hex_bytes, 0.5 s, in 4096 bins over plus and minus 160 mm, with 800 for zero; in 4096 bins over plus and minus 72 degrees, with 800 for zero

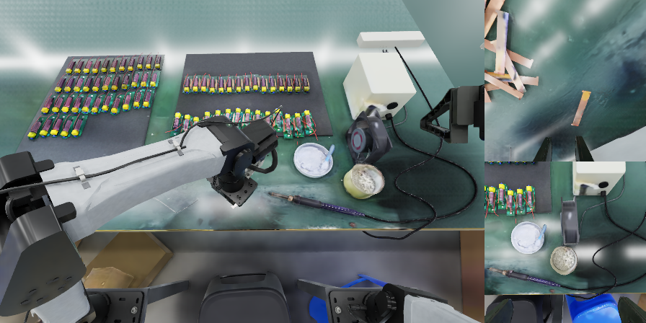R 324 269 195, 0 89 47, 100 0 0, 92. L -35 526 168, -2 100 -2, 77 0 -64, 22. Camera 573, -2 90 44, 100 2 0

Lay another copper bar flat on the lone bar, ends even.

8008008008008008000009476438678038093E6C1C
